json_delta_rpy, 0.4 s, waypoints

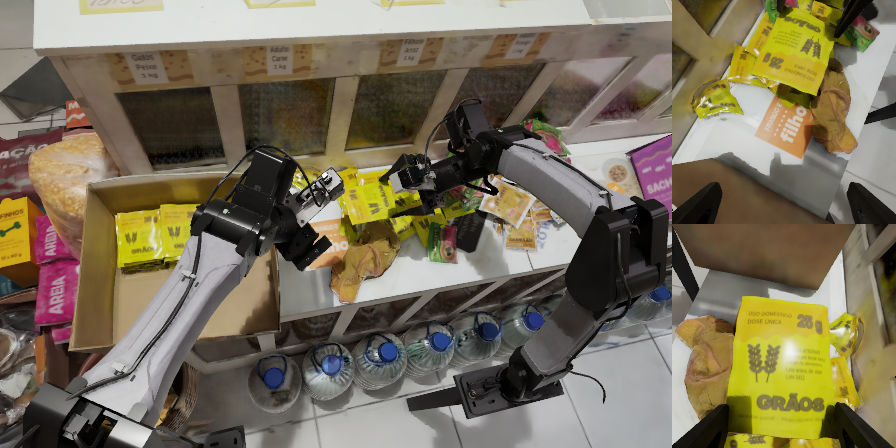R 379 -137 145, 8 76 -65, 96 12 26, 75. L 323 47 190, 31 -53 -79, -90 -44 -6, 92. Camera 19 134 815, 42 -19 -89, -21 -97 11

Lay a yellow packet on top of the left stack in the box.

{"right": {"position": {"x": -16.6, "y": 14.7, "z": -14.8}, "rotation": {"roll": -0.1, "pitch": 8.0, "yaw": 5.0}, "grip": 0.76}, "left": {"position": {"x": 9.6, "y": -47.7, "z": -15.1}, "rotation": {"roll": -1.9, "pitch": -3.3, "yaw": -12.2}}}
